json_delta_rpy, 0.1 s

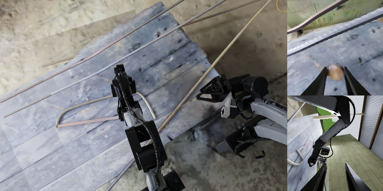R 214 -62 283, 23 96 14, 10 -17 98, 44. L 491 119 59, 79 -26 -56, -33 -94 -3, 41. Camera 64 263 1253, 25 -15 -96, -51 -86 0

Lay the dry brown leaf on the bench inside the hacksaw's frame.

{"left": {"position": {"x": -11.2, "y": 22.0, "z": 1.6}, "rotation": {"roll": 0.1, "pitch": 0.0, "yaw": 0.2}, "grip": 0.40}}
